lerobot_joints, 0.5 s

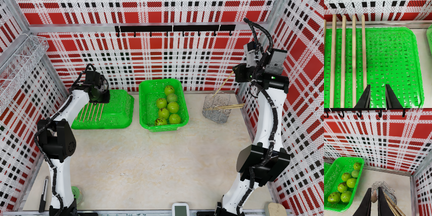R joints -18 105 122 -46 -31 -9, 498 -381 406, 87 26 -42, 23 -97 -12, 8. L joints -6 127 116 -44 0 -4, 569 246 151, 57 -6 -82, -5 -100 4, 21. Camera -125 -70 903, 64 0 -77, -1 -100 -1
{"right_j1.pos": -18.3, "right_j2.pos": 105.2, "right_j3.pos": 121.8, "right_j4.pos": -46.1, "right_j5.pos": -31.1, "right_j6.pos": -9.1, "right_grip.pos": 9, "left_j1.pos": -5.8, "left_j2.pos": 126.9, "left_j3.pos": 116.3, "left_j4.pos": -43.9, "left_j5.pos": 0.2, "left_j6.pos": -3.8, "left_grip.pos": 22}

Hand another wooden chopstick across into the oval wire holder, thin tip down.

{"right_j1.pos": -19.3, "right_j2.pos": 103.5, "right_j3.pos": 120.1, "right_j4.pos": -44.8, "right_j5.pos": -30.4, "right_j6.pos": -12.0, "right_grip.pos": 0, "left_j1.pos": -4.3, "left_j2.pos": 128.4, "left_j3.pos": 116.9, "left_j4.pos": -43.8, "left_j5.pos": -3.1, "left_j6.pos": -4.3, "left_grip.pos": 22}
